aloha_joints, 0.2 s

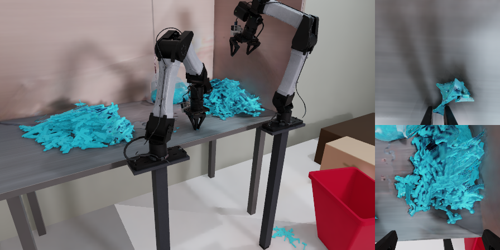R joints 15 77 97 -84 7 14, 272 -258 312, 44 -1 -90, -1 -100 0, 95. L joints -55 110 66 -47 0 -59, 184 43 13, -1 1 -100, 5 -100 -1, 14. Camera -767 620 505, 80 -45 -40, -49 -87 0
[-0.964, 1.917, 1.149, -0.820, 0.006, -1.023, 0.15, 0.269, 1.347, 1.693, -1.472, 0.122, 0.248, 1.00]

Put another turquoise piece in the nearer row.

[-0.956, 1.833, 1.154, -0.841, 0.007, -0.968, 0.13, 0.269, 1.347, 1.693, -1.472, 0.122, 0.248, 1.00]
